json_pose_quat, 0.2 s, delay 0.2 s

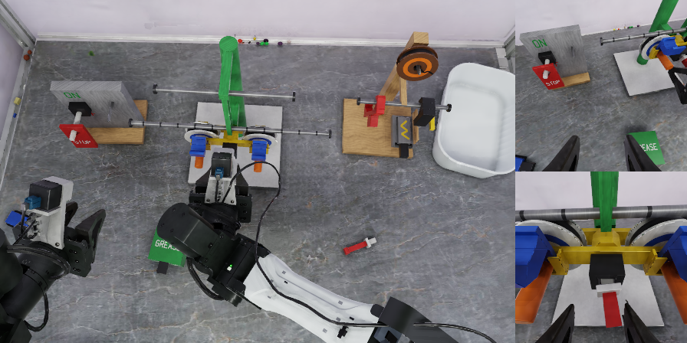R 381 69 131, 92 -1 -39, -2 -100 -4, 40. L 281 274 207, 80 -20 -56, -24 -97 0, 42. Camera 142 2 817, 33 1 -94, 3 -100 0
{"right": {"position": [0.381, 0.069, 0.131], "rotation": [0.010, -0.833, 0.021, -0.552], "gripper": 0.040}, "left": {"position": [0.281, 0.274, 0.207], "rotation": [0.058, 0.877, -0.106, 0.465], "gripper": 0.042}}

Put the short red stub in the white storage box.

{"right": {"position": [0.379, 0.063, 0.144], "rotation": [0.003, -0.831, 0.022, -0.555], "gripper": 0.038}, "left": {"position": [0.282, 0.271, 0.214], "rotation": [0.064, 0.870, -0.112, 0.476]}}
